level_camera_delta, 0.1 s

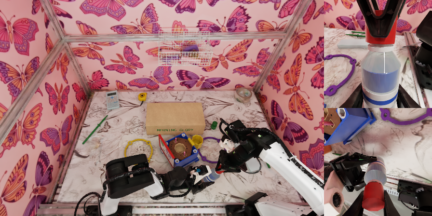R 231 721 265, -36 93 -8, 93 35 -7, 28. L 199 800 259, 95 22 21, 22 -2 -98, 46. Camera 880, -1 77 64, 100 1 0

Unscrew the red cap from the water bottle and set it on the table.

R499499501525436505472 L500500500500500500454
